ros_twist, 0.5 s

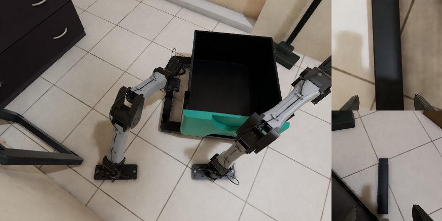R 268 -585 307, 36 -51 -78, -82 -57 -1, 65. L 446 -28 76, 43 -8 -90, -18 -98 1, 66. Camera -179 -5 994, 46 0 -89, 0 -100 0

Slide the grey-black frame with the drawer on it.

right_twist: {linear: {x: 0.001, y: -0.002, z: 0.000}, angular: {x: 0.00, y: 0.00, z: 0.00}}
right_gripper: {position: 0.066}
left_twist: {linear: {x: 0.013, y: -0.007, z: -0.032}, angular: {x: -0.01, y: 0.00, z: -0.01}}
left_gripper: {position: 0.067}
